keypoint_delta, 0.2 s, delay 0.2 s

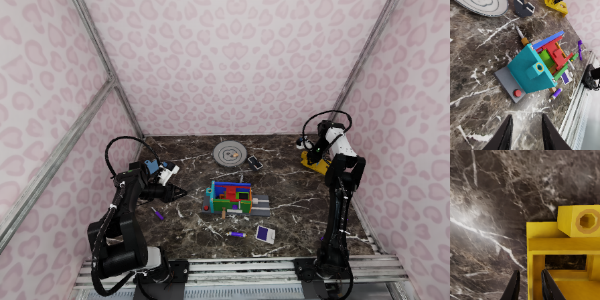R 455 821 632, -6 100 3, 71 2 71, 20. L -176 708 389, 78 57 25, 60 -56 -57, 33. Camera 874, 0 75 66, 100 0 0

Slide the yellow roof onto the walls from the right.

R499499500497500506504497511 L500500500502498497497503502
